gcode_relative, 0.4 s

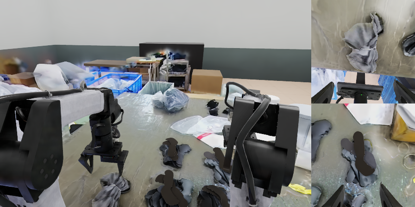R 471 -232 156, 50 7 -86, 17 -99 1, 51. L 243 179 145, 0 0 -100, 14 -99 0, 92. Camera -170 -83 560, 90 22 -37, 23 -97 0

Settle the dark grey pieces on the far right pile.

T1 G91 G1 X-0.1 Y0.2 Z0.7 A0.0 B-0.2 C-0.1 S51.7
T2 G91 G1 X0.0 Y0.0 Z0.0 A0.0 B0.0 C0.0 S91.8
